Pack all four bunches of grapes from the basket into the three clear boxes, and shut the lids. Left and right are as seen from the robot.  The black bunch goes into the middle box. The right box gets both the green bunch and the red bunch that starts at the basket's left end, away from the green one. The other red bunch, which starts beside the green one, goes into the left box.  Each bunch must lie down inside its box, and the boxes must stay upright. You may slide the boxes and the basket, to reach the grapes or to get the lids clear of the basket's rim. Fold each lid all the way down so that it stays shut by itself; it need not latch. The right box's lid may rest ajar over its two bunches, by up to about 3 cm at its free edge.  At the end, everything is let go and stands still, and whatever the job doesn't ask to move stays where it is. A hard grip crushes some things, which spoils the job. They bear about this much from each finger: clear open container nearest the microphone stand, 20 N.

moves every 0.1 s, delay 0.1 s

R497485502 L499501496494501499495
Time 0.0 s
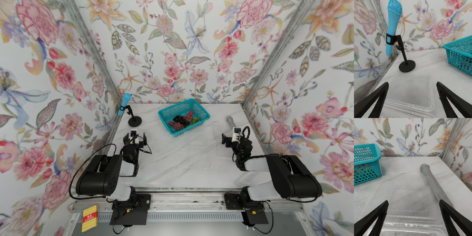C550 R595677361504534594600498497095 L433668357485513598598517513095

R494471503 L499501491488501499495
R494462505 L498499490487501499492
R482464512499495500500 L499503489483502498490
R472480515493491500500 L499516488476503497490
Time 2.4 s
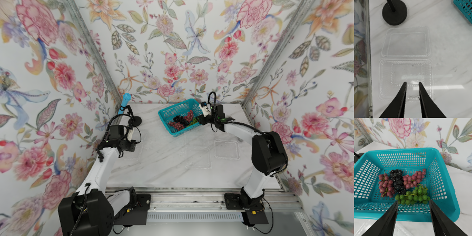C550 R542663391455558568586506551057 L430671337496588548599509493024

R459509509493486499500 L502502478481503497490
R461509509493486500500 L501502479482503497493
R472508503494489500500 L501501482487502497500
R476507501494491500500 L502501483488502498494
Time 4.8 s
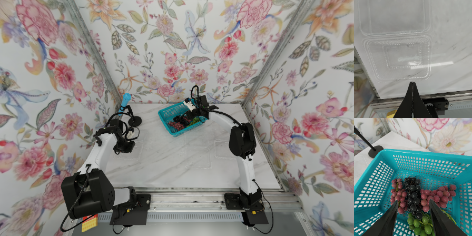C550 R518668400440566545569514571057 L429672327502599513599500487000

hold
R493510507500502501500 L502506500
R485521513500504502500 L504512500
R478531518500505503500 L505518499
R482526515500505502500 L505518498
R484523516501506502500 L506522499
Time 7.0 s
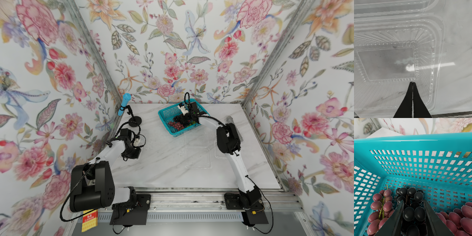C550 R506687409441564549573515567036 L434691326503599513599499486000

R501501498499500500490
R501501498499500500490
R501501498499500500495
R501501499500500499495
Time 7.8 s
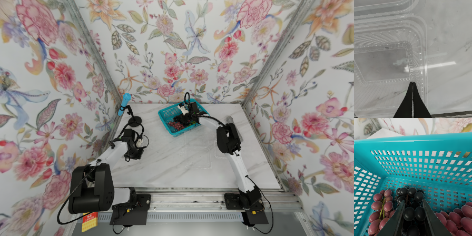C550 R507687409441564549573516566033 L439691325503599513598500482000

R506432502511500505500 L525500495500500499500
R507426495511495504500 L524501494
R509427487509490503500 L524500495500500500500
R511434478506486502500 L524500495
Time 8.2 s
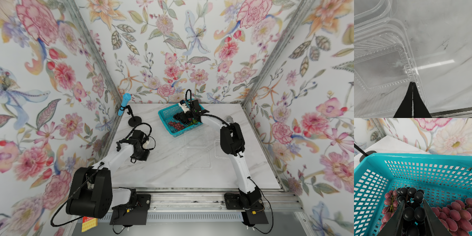C550 R507675407439561551572514568033 L449691323504599513598499478000

R514446470504483501500 L526500495500500500500
R515456463502481499500 L526500495500500500500
R513464462501481499500 L524500495
R512468459501479499500 L524500496501499500500
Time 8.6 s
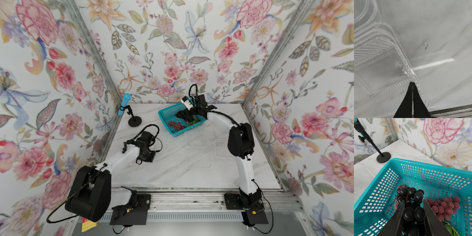C550 R512662400433560544562512577033 L458691321504599513596499474000

R513472455501478500500 L525500497501499500500
R513475456500479500500 L524500498501500500500
R514477454501479500500 L524500499
R514479452501478500500 L525501500500499500500
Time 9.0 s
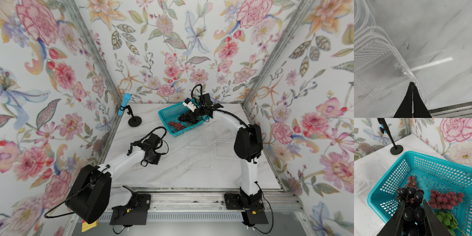C550 R516659389429563532550513586033 L466691319505599514596499471000

R514482451501479501500 L526500501500500500500
R514485451501478501500 L528499502501500499500
R515487450500477501500 L530498503502500499500
R513488455500479501500 L528498503
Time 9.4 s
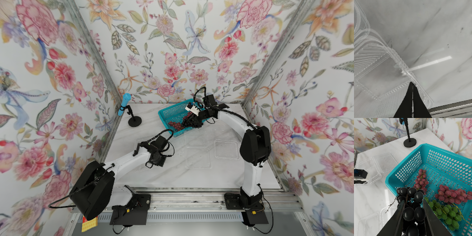C550 R521657375426565516531513594033 L475691316506599513595499468000

R513495455500479501500 L530498503501500500500
R513501456499479502500 L530498503501500500500
R511502461499481502500 L527499503
R508503470500486503500 L522500503501500500500
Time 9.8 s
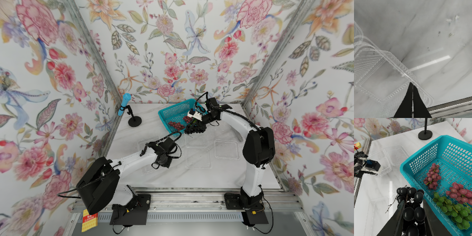C550 R525660364426567501514513598033 L484691315507599514593499464000

R505503477500490504500 L517500503
R503502482500493505500 L515500504
R502497488501495505500 L513499505501499501500
R501493492502496506500 L511500505
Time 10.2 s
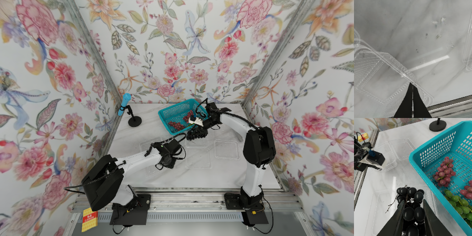C550 R527666358427568493506516599033 L489691314507599514593499463000

R501490494502497506500 L509500505501500501500
R500489494502497506500 L508500504
R500489494502498506500 L509500504
R500490494502498505500 L509500505
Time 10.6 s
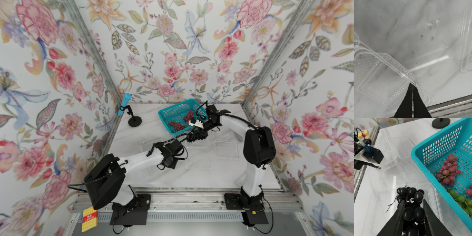C550 R528670356427568492504515599032 L491691314507599514593499463000

R500488494501498505500 L508501505
R499486496501498505500 L505501505
R499485497501498505500 L504501505
R499484497501498505500 L504500505
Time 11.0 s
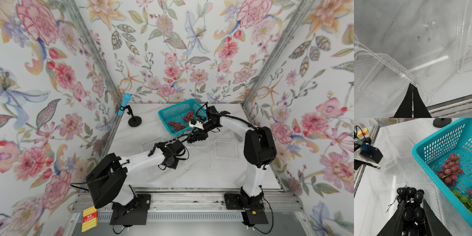C550 R528672356427568492503515599032 L493691314507599514593499463000

R499485496500498505500 L503500505
R499484496500499505500 L503500505
R499484496500499505500 L502501504
R499486497500499504500 L501501502
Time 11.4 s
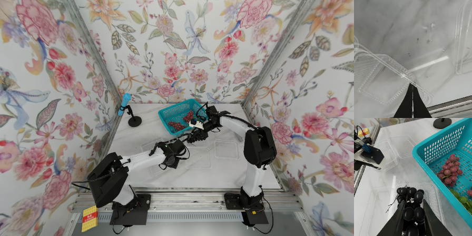C550 R528671356427567492502514599032 L494691314507599515593499463000

R500489497500499503500
R500494498
R500498499
hold
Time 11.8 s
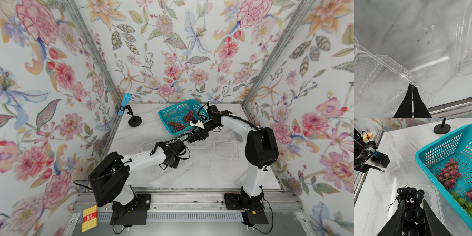C550 R528668355425565491501514599032 L494691315506599515593500463000

hold
hold
R500499502
R500499502
R500499502
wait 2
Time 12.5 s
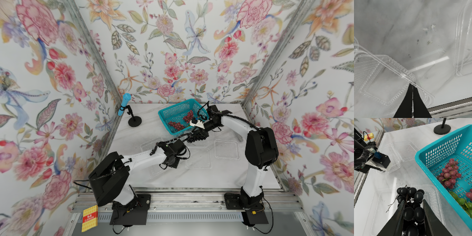C550 R528668355424565491500514599032 L494691315506599515593500463000

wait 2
R500511502500499504500 L494486500501501499500
R499521504500498507500 L489472500
R498526505500497509500 L487465501
R498539502498497506500 L481458501506504496500
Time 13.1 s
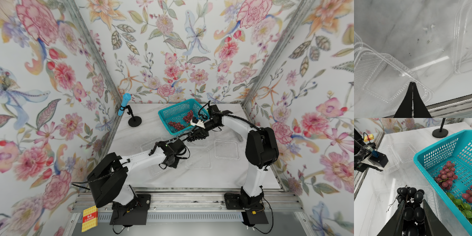C550 R528667356422562493500511599032 L493688315506599515593500463000

R497548499497498503500 L474459498509506495500
R497553497497498502500 L468463494512509495500
R498553497497499501500 L465469492514510495500
R497540498 L464476493515511496500
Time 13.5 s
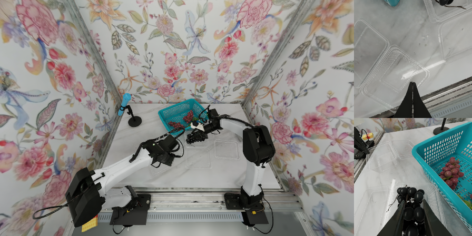C550 R528677357420559491498511599032 L488673315516595526591496460000

R498528498 L466478495515512496500
R498518497 L468477496516513495500
R498516496 L471477495516514495500
R499517495496499500524 L482486494511512497500
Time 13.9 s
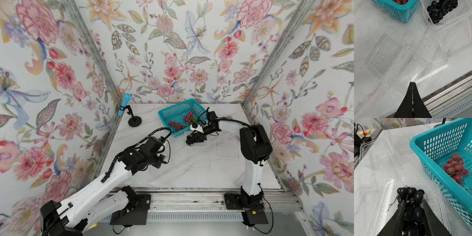C550 R527682358420559492498510599032 L477664314524588541588498453000

R499517494496499500524 L493496495505510499500
R500517494496500500514 L501505496501508500500
R501514494496500499500 L502507497499505500500
R501507497 L501506498500504500500
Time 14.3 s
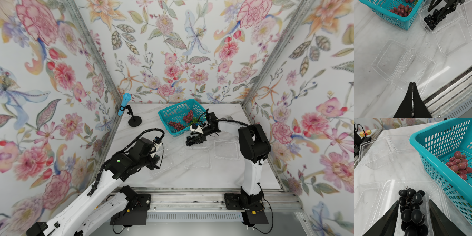C550 R527684357419558491497511599055 L473660314528584546585500447000

R500502500 L501504498
R506486501 L501503499
R512472501
R512469502 L502497503
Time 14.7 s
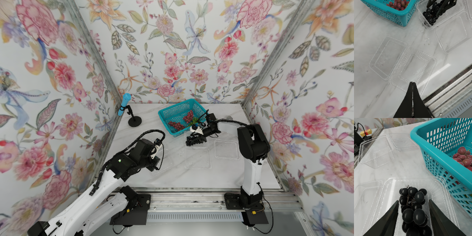C550 R528686356420559489497514599055 L473663312529586543583500445000

R510457504 L502497503
R505447503503501500500 L501498502
R502437503504501500500
R502447501504501500500
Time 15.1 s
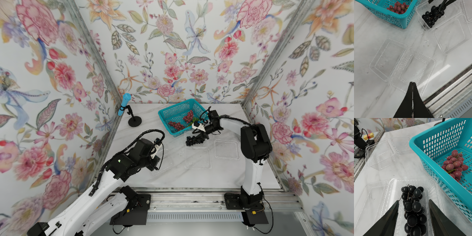C550 R530678358420559489498515599055 L474662313530584544583500444000

R496453508502506495500
R491460513500512491500
R491465516500514490500
R484468521501517487510
